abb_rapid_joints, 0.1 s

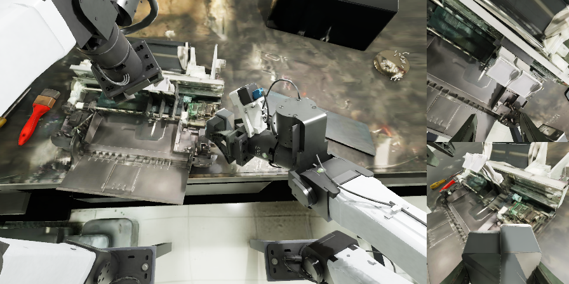R joints 23 66 25 9 -25 7, 276 -40 130, 55 68 -49, 61 -72 -32, 64. L joints -18 96 92 -70 -4 -45, 347 129 197, 27 -2 -96, 44 -89 14, 49. Camera 66 -4 568, 38 -2 -92, -4 -100 1
T_ROB_R: MoveAbsJ [22.5,66.1,24.5,9.2,-24.7,7.0], vmax, fine, tool0;
T_ROB_R: g_MoveTo 63.6;
T_ROB_L: MoveAbsJ [-18.0,96.2,91.5,-70.2,-3.5,-44.7], vmax, fine, tool0;
T_ROB_L: g_MoveTo 49.2;

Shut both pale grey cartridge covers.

T_ROB_R: MoveAbsJ [16.4,67.5,33.4,-6.2,-24.9,7.8], vmax, fine, tool0;
T_ROB_R: g_MoveTo 59.7;
T_ROB_L: MoveAbsJ [-20.2,93.8,89.7,-64.4,-8.5,-31.7], vmax, fine, tool0;
T_ROB_L: g_MoveTo 42.9;
